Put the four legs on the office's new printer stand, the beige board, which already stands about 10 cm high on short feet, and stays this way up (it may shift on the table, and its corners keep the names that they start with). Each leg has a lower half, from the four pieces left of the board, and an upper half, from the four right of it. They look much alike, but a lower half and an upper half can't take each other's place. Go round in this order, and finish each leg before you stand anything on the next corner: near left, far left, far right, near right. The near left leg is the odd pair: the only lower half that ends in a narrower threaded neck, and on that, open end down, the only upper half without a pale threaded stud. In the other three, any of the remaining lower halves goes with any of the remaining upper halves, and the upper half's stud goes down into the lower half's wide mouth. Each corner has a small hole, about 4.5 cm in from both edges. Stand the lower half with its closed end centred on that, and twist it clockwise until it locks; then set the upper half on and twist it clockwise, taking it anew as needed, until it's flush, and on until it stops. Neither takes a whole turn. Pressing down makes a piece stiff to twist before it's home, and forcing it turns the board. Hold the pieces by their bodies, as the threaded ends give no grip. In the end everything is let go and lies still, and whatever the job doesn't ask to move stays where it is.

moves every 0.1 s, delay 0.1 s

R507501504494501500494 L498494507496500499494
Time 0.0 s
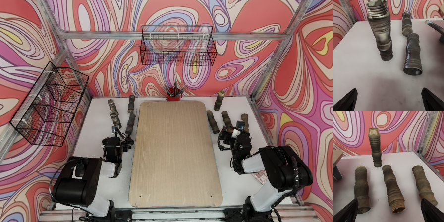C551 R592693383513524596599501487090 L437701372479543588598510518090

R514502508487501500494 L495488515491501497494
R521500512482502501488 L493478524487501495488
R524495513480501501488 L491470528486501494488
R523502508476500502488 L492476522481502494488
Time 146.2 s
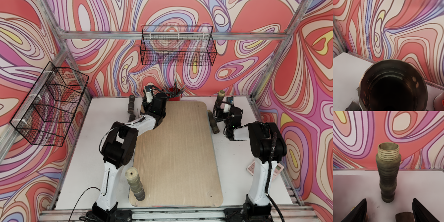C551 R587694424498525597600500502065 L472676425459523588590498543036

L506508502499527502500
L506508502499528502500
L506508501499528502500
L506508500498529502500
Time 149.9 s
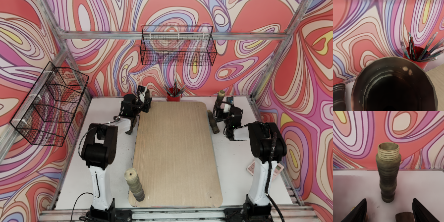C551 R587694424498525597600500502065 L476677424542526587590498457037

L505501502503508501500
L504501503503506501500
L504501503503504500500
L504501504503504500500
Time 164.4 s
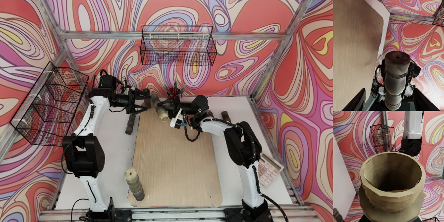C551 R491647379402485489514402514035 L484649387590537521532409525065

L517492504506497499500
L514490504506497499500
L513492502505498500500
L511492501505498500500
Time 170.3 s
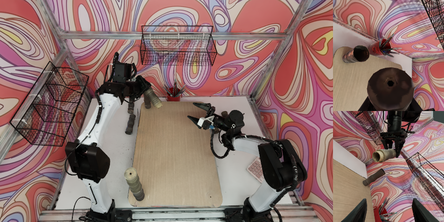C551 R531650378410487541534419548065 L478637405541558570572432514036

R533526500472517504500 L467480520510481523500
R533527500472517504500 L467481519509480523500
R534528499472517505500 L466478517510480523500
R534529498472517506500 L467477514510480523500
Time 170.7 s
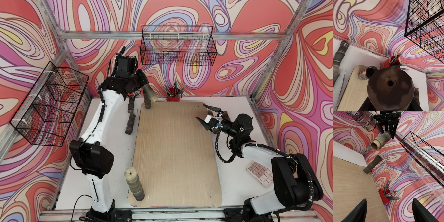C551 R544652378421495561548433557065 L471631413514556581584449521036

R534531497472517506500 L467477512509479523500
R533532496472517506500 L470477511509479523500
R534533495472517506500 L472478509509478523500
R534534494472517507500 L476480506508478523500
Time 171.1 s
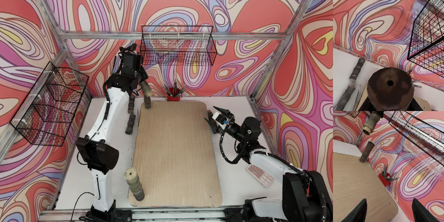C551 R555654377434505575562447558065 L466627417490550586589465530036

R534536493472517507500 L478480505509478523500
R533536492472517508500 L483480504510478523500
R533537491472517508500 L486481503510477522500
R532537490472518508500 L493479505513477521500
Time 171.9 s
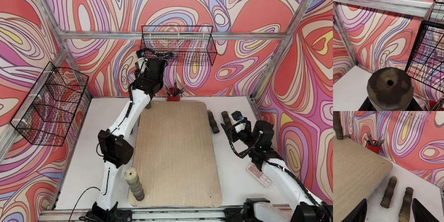C551 R578665373466535587587478543065 L471626423448524582584497554036

R531520490478518509500 L502501499513476513500
R529519490479517508500 L496506497510481508500
R525518490481515508500 L491506495507486504500
R520516491484513507500 L488503494506490501500
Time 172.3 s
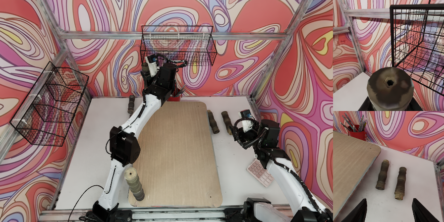C551 R587668371479547586595488530065 L474630425436511576577501564036

R510514493489508506500 L489499494504493500500
R508512495490506505500 L491499494502495500500
R507510496492505504500 L493499495500496501500
R508507498493505504500 L493499495499497501500
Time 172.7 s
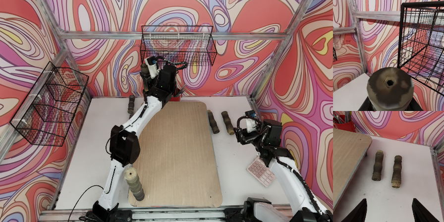C551 R593671368487556582598494520065 L473630424432507573573497568036

R506508498493505504500 L493500495499497501500
R505508499493505504500 L493500495499497501500
R505509499493504504500 L494500496
R506509499493504504500 L496499497
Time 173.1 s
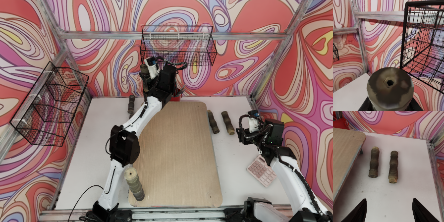C551 R596671367491560580599496514065 L472631424430506571571498570036

R504508500494503504500 L498498498
R500507501496501504500 L499497499
R498506502497500503500 L500494499
R497505502498499503500 L500493498
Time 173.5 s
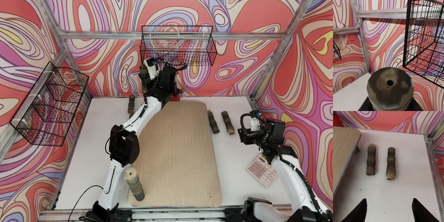C551 R597672366493562578599497511065 L471632424430507571571500570036

R497505502498499503500 L500493498
R497505503498499503500 L500492498
R497504502499499503500 L500492498
R496501502 L500492498
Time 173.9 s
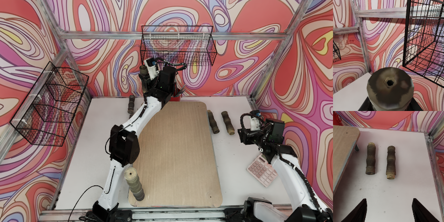C551 R598673367493564577599499511065 L471632424430507571571500570036

R497499501 L500493498
R498499501 L500493498
R499499501 L500494499
L501497500
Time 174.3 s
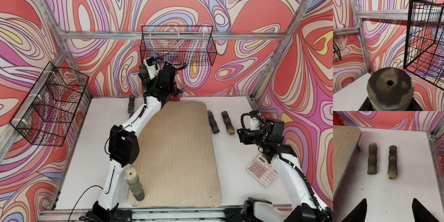C551 R597673367491564577599500511065 L471631423430507571571499570036

hold
hold
L500502501
L500502501
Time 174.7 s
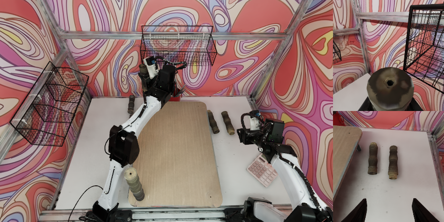C551 R597673367491563577599501512065 L471630423430507571571498570036

L500502501
L500502501
L500502501
L500502501
L500502501
L500502501
L500502501
L492495499499498500500
L485488496499496501500
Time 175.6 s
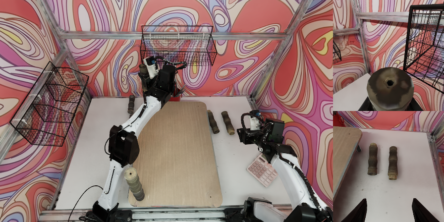C551 R597673367491563577599501512065 L471629423430507571571498570036

L490485499498499500500
L498489502497502501500
L501501504497501501500
L506521508496500502500
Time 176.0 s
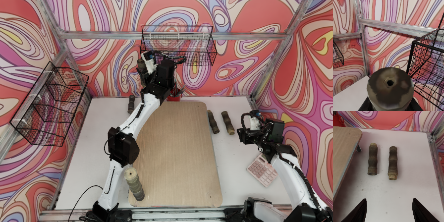C551 R597673367491563577599501512065 L470619421431505572572492569036

L506533510493500504500
L505534510494500504500
L503532509494499503500
L502526507496499502500
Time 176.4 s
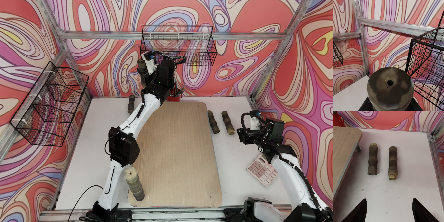C551 R597673367491563577599501512065 L471623422431506572572495570036

L501521505497500502500
L501523505497500502500
L500525505497499502500
L499517502
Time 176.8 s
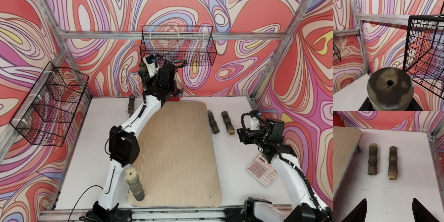C551 R597673367491563577599501512065 L471629423431507572572498570036

L498511501
L498512501
L498510500
L498511500
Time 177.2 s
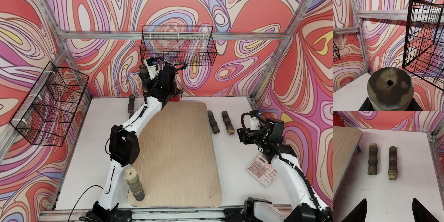C551 R597673367491563577599501512065 L471631424430507571571498570036

L500512501497501501500
L500509502497502501500
L500511502496502501500
L501512502496502502500
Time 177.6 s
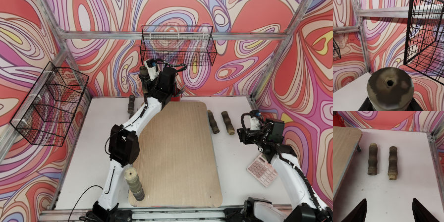C551 R597673367491563577599501512065 L471633424429507570571499571036

L501512502496502502500
L501512502496502502500
L501512503496502501500
L501512503496502501500
L500512502495502502500
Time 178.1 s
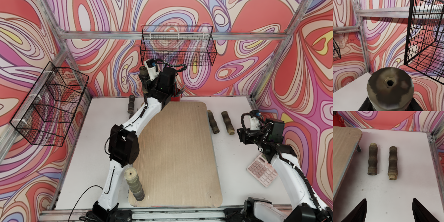C551 R597673367491563577599501512065 L471633423429507571571499571036

L501512502496502502500
L501512502496501502500
L501511502496500502500
L501511502496500502500
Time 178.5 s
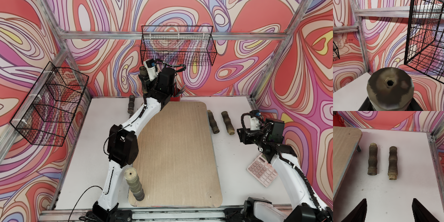C551 R597673367491563577599501512065 L471633423431507572572499570036

L501511502496500502500
L501511502496500502500
L501511502496500502500
L501510502497500502500
L501509502497500501500
L501509502497500501500
L501509502497500501500
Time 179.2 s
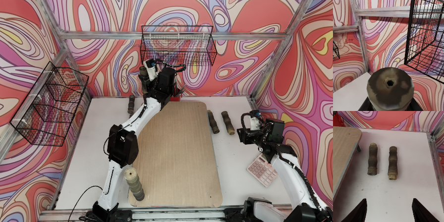C551 R597673367491563577599501512065 L471633423431507572572499569036

L501509502
L502509502
L502509502
L502509502
L502509502
L502509502
L502510502498502502507
L502511502498504502500
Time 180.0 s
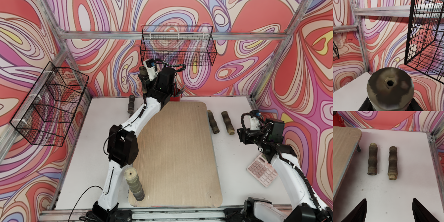C551 R597673367491563577599501512065 L471633423431508572572498569036

L502512502498508502500
L502512503497511502500
L503513505497514503500
L504513506497516503500
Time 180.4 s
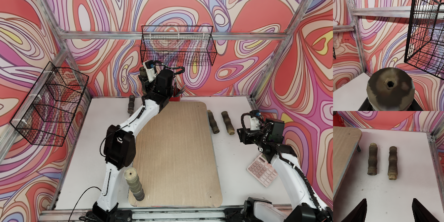C551 R597673367491563577599501512065 L471634423437507577577497563036

L504512506497519504500
L505512507496521504500
L505511508496524505500
L506511508496525505500
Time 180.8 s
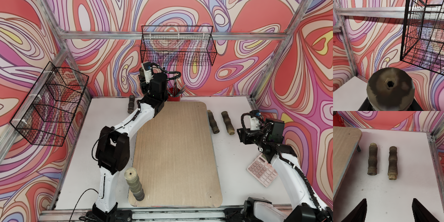C551 R597673367491563577599501512065 L472634423452505587587496548036

L507511507497527505500
L507510506497528505500
L508510505497529506500
L508510504497530506500
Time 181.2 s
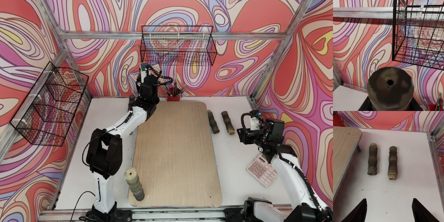C551 R597673367491563577599501512065 L473634424475504597597498525036

L508509503497530505500
L508509501497530505500
L508509500497529505500
L508509498498529506500
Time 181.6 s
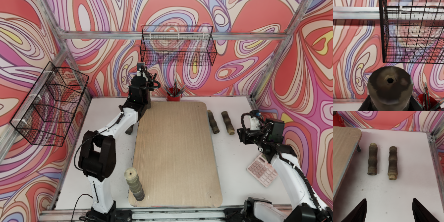C551 R597673367491563577599501512065 L474634425503503600600499497036

L508509497498529506500
L508509495498529506500
L507510494498529506500
L507510494498529506500
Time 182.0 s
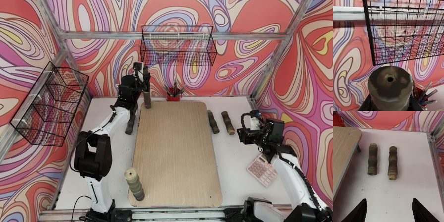C551 R597673367491563577599501512065 L476634425532503595595501468036

L506510495498529506500
L505510496498528506500
L505511495499528506500
L504511494499528506500
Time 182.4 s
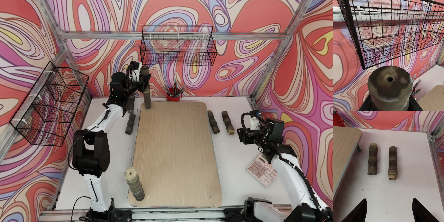C551 R597673367491563577599501512065 L478634424557504582582502443036

L501510495499519505500
L499509496499511504500
L498509497499504504500
L496509500499501503500
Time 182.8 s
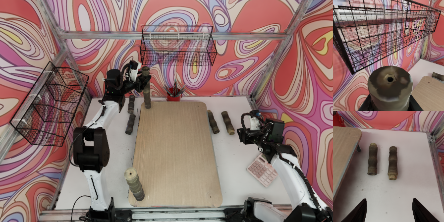C551 R597673367491563577599501512065 L479634423569504572572505430036

L495509501
L495509502497499502500
L495509502497499501500
L495509503497499501500
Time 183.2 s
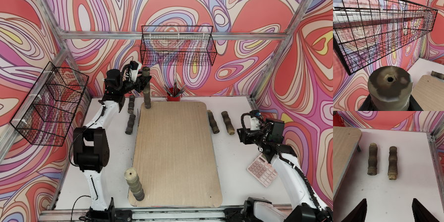C551 R597673367491563577599501512065 L479634422571504571570506429036

L495509503497498501500
L495509503497498501500
L495509503497498501500
L495509503497498501500
L494509503497498501500
L495509503497498501517
L495509503497498501517
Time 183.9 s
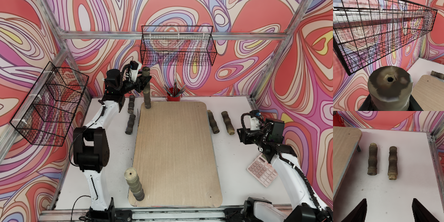C551 R597673367491563577599501512065 L479637422571508570570503429042

L495499502501498501511
L495466499512498500500
L498452497516499500500
L500453497516499500500
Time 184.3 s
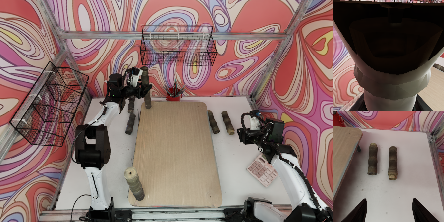C551 R597673367491563577599501512065 L478649424570518569571495430053

L500453497516492499515
L500455499515484499515
L499465500513478498508
L501479502508475497500
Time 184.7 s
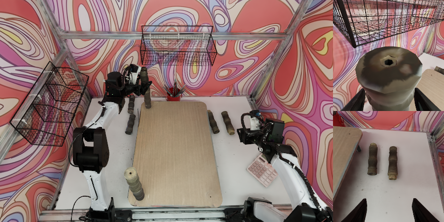C551 R597673367491563577599501512065 L477639423561511578579503438067

L498490505506473496500
L493491507505471495500
L489488506506470495500
L488483505507470495500
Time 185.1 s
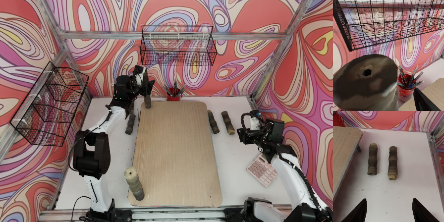C551 R597673367491563577599501512065 L478641424540512591591504459067

L488482503508470494500
L488482502508470494500
L487485501507469494500
L486486501507469494500
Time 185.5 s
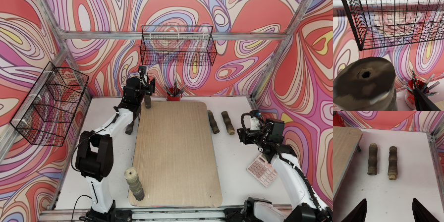C551 R597673367491563577599501512065 L478640424515510598599505485067

L486487501507469494500
L487487503508469494500
L489490505508469495500
L490499505506469495500
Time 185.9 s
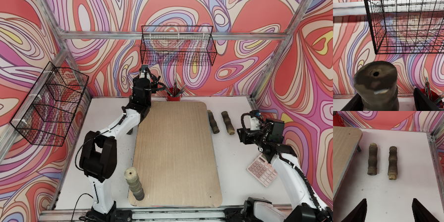C551 R597673367491563577599501512065 L476636424491506599599504509067

L490505504505469496500
L490505502504470496500
L491505500504470496500
L492506499504470496500
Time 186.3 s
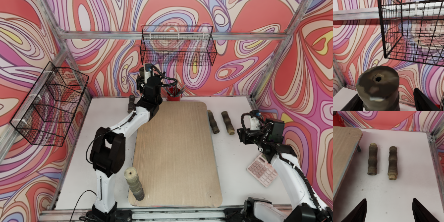C551 R597673367491563577599501512065 L474634425460501592592502540067

L493510498502470497500
L494515498501470498500
L495518497499473499500
L496518496498475499500
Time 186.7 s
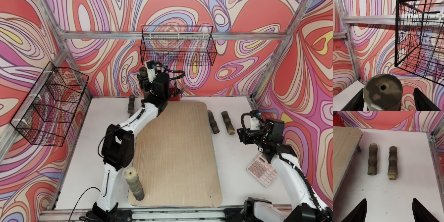C551 R597673367491563577599501512065 L473632425439498579579497561067

L498519496497481500500
L500518498497485501500
L502520499496491502500
L504519502496495502500
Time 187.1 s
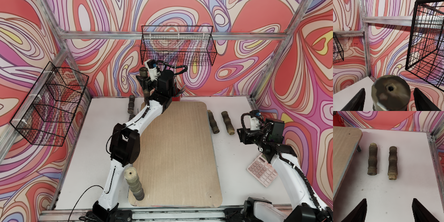C551 R597673367491563577599501512065 L470632424425499566566494575067

L506519503496498502495
L508518504497500502495
L508518505496500502492
L508516505497501502492
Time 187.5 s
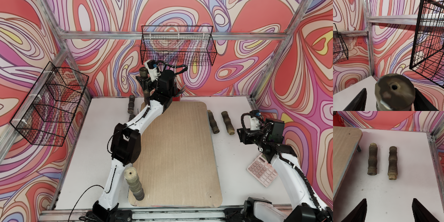C551 R597673367491563577599501512065 L470634423423499564564497577061

L505511503498501501492
L502503501500500500492
L500499500501500499492
L499499500501500499492
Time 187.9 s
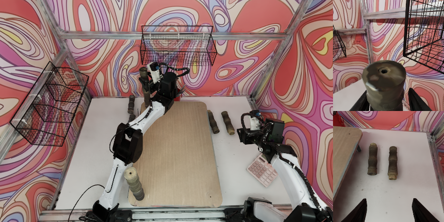C551 R597673367491563577599501512065 L472637424423499564564499577049

L499499500501500500492
L499499500500500500492
L500499500501500499492
L500499500500500500492
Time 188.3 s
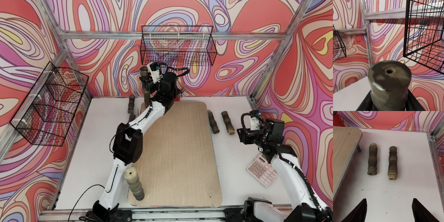C551 R597673367491563577599501512065 L472637424423499564564499577039

L500499500500500500492
L500499501500500500495
L500499501500501500495
L500499501500501500506
